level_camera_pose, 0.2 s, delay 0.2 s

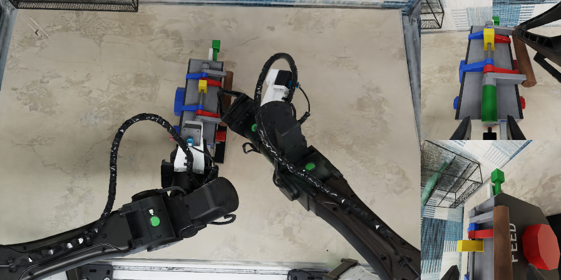R 52 763 326, -47 45 76, 63 77 -6, 62. L -24 760 229, 10 48 87, 99 0 -11, 29. Camera 1002, 1 95 30, 100 -1 0
R513691332453545576563577494062 L494690307510548587599500489029

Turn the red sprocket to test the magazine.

R515691328454547576565576493064 L494690307510548587599500489030
